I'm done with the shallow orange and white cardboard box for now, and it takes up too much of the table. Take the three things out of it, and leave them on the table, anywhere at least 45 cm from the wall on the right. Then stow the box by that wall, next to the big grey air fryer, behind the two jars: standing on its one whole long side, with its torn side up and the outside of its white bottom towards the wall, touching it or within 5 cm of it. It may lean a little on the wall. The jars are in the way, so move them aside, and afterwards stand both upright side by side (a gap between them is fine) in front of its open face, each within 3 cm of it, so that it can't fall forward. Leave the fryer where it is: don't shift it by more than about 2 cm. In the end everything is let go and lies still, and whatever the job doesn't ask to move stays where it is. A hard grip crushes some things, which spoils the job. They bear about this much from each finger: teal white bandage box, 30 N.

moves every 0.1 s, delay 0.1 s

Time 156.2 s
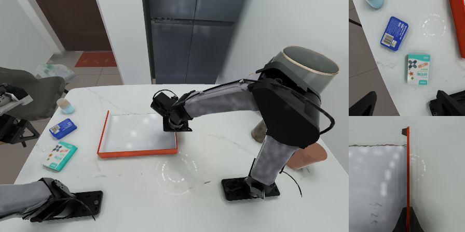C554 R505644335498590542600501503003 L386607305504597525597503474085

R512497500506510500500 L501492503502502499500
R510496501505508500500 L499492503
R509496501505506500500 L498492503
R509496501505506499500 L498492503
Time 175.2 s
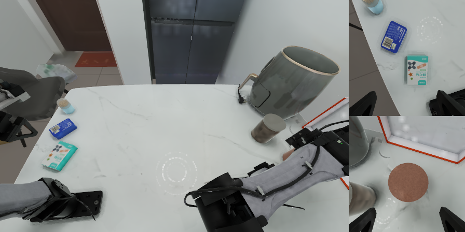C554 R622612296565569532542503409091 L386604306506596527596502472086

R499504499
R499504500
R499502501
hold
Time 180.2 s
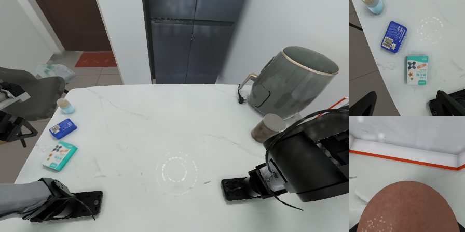C554 R650628294562577517523503403077 L386604306506596527596502472086

R542490487501512490500
R532496489500509491500
R526498491500506492500
R518500492500504493500
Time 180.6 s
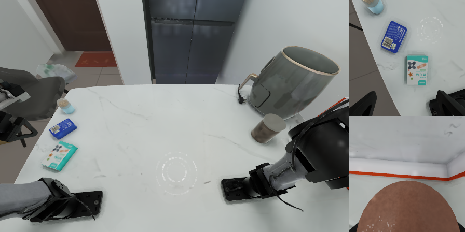C554 R660628291566574512514503401077 L386604306506596527596502472086

R513502493500503495500
R508502494499503496500
R505502496499502497500
R503502496499502498500
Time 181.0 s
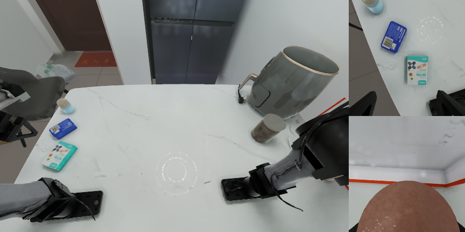C554 R663629290569572511513504401077 L386604306506596527596502472086

R502502495
R502502495
R502502495
R502502495
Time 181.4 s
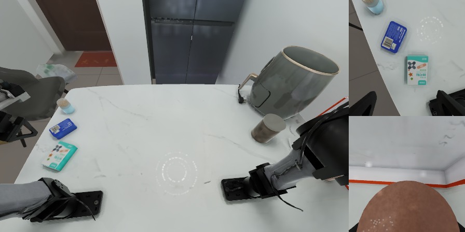C554 R664629290569571511512503401077 L386604306506596527596502472086

R501502496
R500502497
R499502498
R499501499
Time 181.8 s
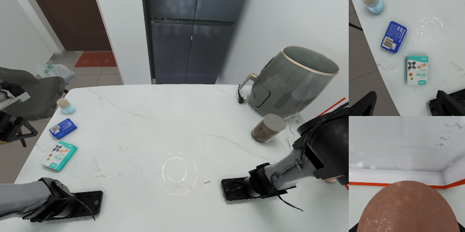C554 R664629289570570510511503401077 L386604306506596527596502472086

hold
R499502500
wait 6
R499501500500500501515
R499501500500500501515
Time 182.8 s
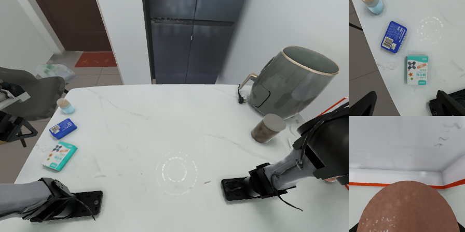C554 R664629289571570509511502401080 L386604306506596527596502472086

R499501500500500500509
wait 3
R496488500
R494476500
R488452501500496500500
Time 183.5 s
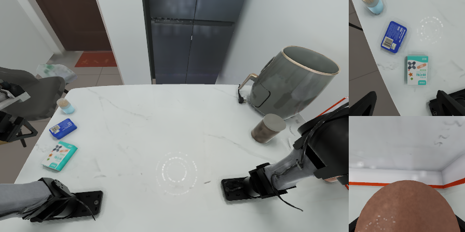C554 R664629289570571509511502401091 L386604306506596527596502472086

R485430502500493499500
R470431515500485499500
R450449527499477502500
R428480542498467507500
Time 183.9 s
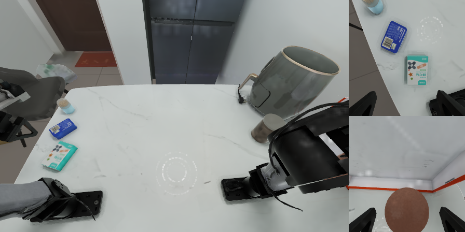C554 R659606290575565513516502401091 L386604306506596527596502472086

R419495552497459509500
R414505551498456507500
R410514546498455507500
R408524539497457507500
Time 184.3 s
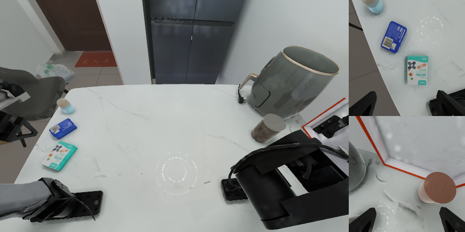C554 R635603305564566539551501414091 L386604306506596527596502472086

R410527535497459506500
R422525527498466505500
R434522519498474504500
R453515511498483504500
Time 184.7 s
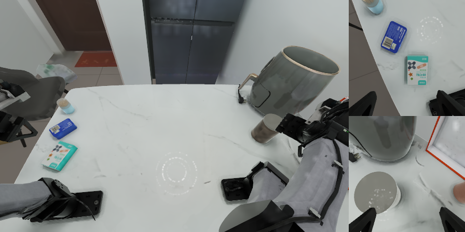C554 R610609316543567560581501441091 L386604306506596527596502472086

R467513505498491503500
R484508498498498502500
R492505495
R497503494
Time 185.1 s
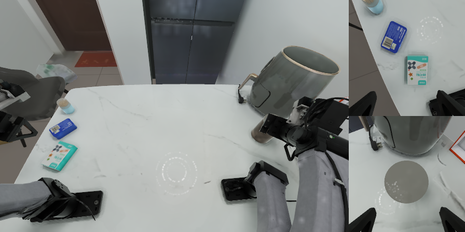C554 R602612318536568563586502449091 L386604306506596527596502472086

R497503495
R496503495
R496503496
R497502496
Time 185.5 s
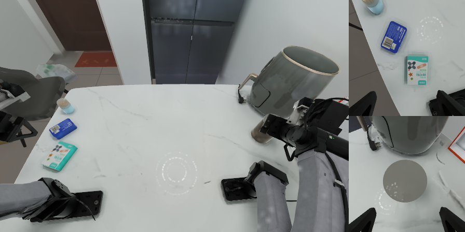C554 R602612318537569563585502447091 L386604306506596527596502472086

R497502498
R498501499
hold
hold
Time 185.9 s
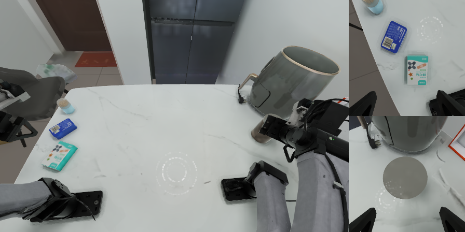C554 R601613317537570562585502447091 L386604306506596527596502472086

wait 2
R502508505
R504517510
R507524516501499500500
R511523522503499499500
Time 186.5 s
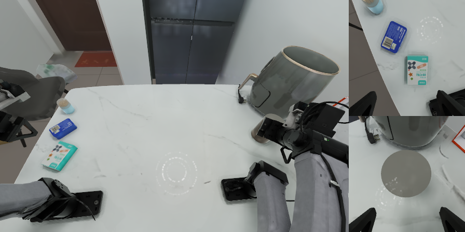C554 R600619317534573560586502448091 L386604306506596527596502472086

R515518528504499498500
R517512532506499496500
R518503533507500495500
R519497531508500495500
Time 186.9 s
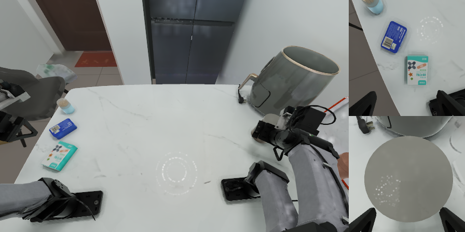C554 R602629321532576557586503449091 L386604306506596527596502472086

R518492528509501495500
R517492525508501495500
R514492521507501496500
R512493518506501497500
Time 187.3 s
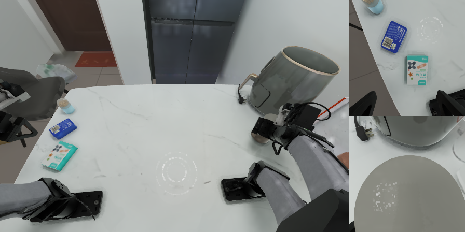C554 R606630327533574559586503449091 L386604306506596527596502472086

R509493514505501497500
R508492511505501497500
R507492509504500497500
R506492508504500497500
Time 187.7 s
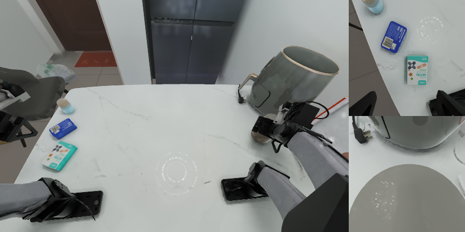C554 R607631329533573560586503449091 L386604306506596527596502472086

R506492507504500498500
R506493507503500498500
R504494506503500498500
R503495505
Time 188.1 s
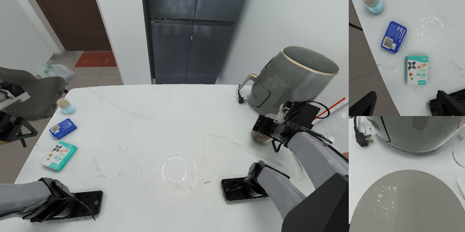C554 R607630330534572561586503449091 L386604306506596527596502472086

R502495504
R501497502
hold
hold
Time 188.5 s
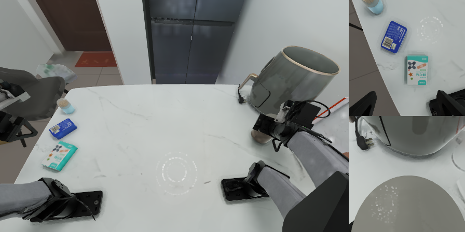C554 R608629331535570562586503449091 L386604306506596527596502472086

hold
R500499500500500500495
R500499500500500500495
R500499501500500500492
R500499500500500500492
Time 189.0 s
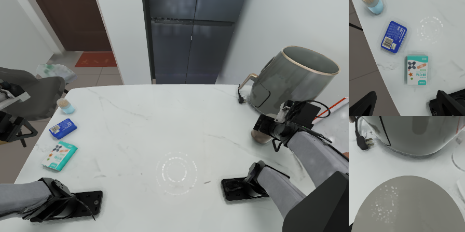C554 R608629331535570562586503449086 L386604306506596527596502472086

R501499500500500500492
R501499500500500500492
R500499501500500500495
R500499501500500500495
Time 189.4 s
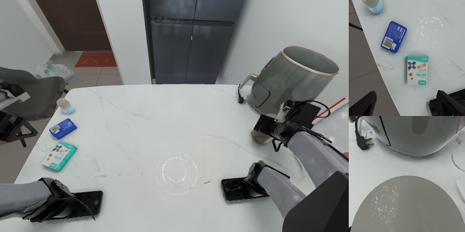C554 R608629331535570562586503449083 L386604306506596527596502472086

R503489500500500500506
R506478499
R524476496500508500500
R540480492500514500500
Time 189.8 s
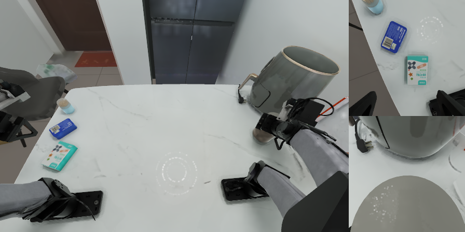C554 R610625331536570561585503447083 L386604306506596527596502472086

R555493486499524501500
R564500484498531501500
R570500485500536500500
R577492487503540496500
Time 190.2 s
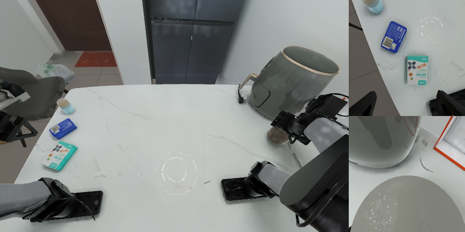C554 R629626326548576544566502425083 L386604306506596527596502472086

R575486490505537493500
R570486490505534492500
R556492490504527493500
R545498490504522494500
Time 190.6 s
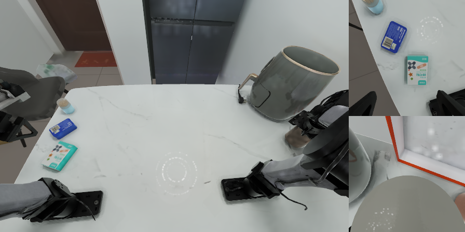C554 R649625325561574528541501409083 L386604306506596527596502472086

R532504492503515495500
R524507494503511496500
R517505496502507495500
R514503498502505495500
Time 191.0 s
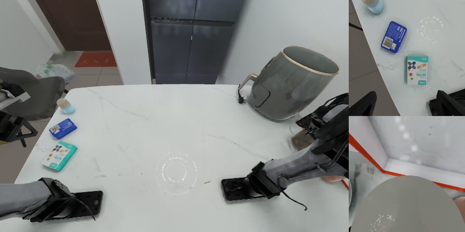C554 R658629323565573520528501404083 L386604306506596527596502472086

R510501498502504496500
R507501496501504497500
R505501495501504497500
R504501495501504498500
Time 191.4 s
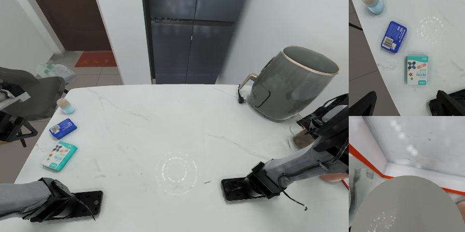C554 R659629324566572521528502404083 L386604306506596527596502472086

R504502494500504498500
R503503494500503498500
R502503494500503499500
R500504495
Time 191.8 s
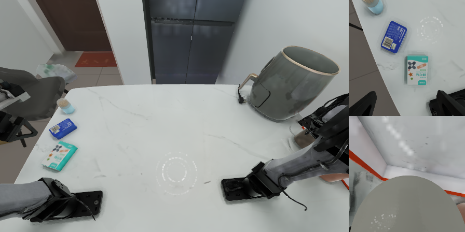C554 R660628323568571520526503404083 L386604306506596527596502472086

R499503497
R499503499
R499502499
hold
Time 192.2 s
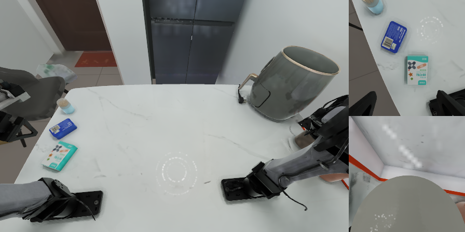C554 R660629322568570519525502403083 L386604306506596527596502472086

hold
hold
R500500500500500500514
R500500500500500500509
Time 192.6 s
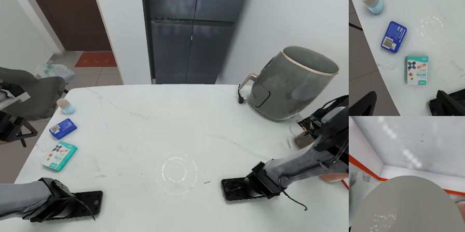C554 R660629322568570519525502403084 L386604306506596527596502472086

R499500500499499500506
R498502499
R498502499
R498502499
R491493497
R484484496
R469465491
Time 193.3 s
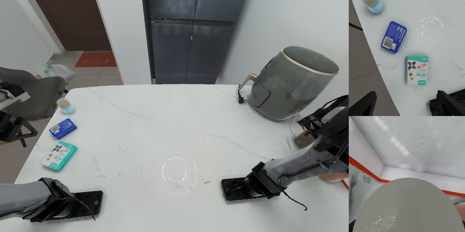C554 R660628322569570519524503403091 L386604306506596527596502472086

R457450487
R444444484
R438446479498501504500
R438455476497502505500
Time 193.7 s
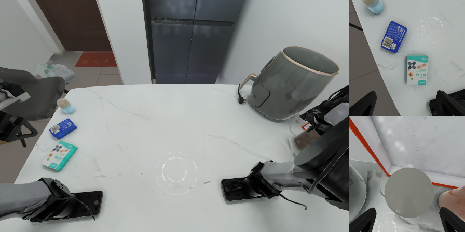C554 R649611320572566522526504404091 L386604306506596527596502472086

R440463473496503506500
R450476473494503507500
R461484475494503506500
R475492479494504505500
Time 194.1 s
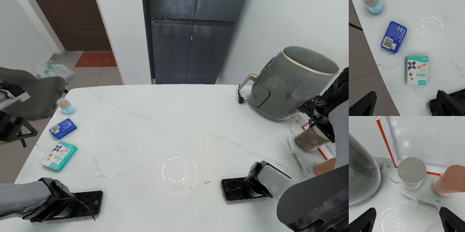C554 R633598316571567524527505404091 L386604306506596527596502472086

R485497484495503504500
R491497489497503502500
R494495493
R495493495
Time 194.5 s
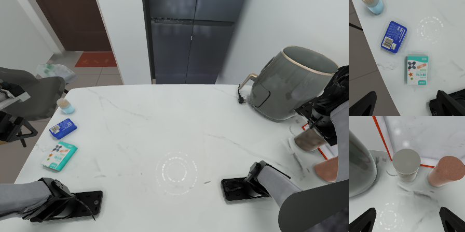C554 R629598313569570519525502403091 L386604306506596527596502472086

R496493496
R497494497
R497496498
R498498499
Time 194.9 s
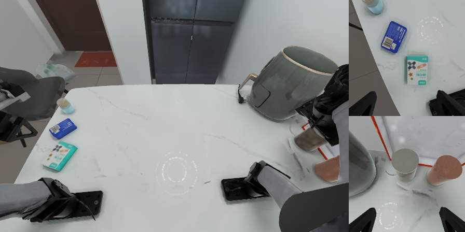C554 R629597312569570518524502403091 L386604306506596527596502472086

hold
hold
hold
hold
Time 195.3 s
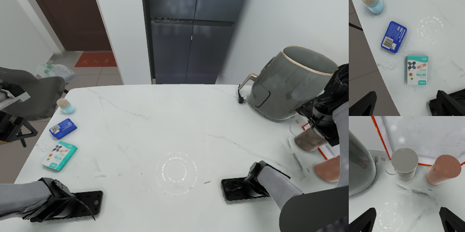C554 R628597312569570518524501403091 L386604306506596527596502472086

hold
hold
hold
hold
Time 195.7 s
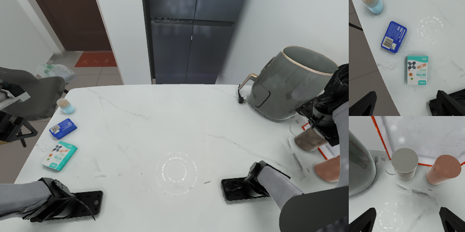C554 R628597312569570518524501403091 L386604306506596527596502472086

hold
hold
hold
hold
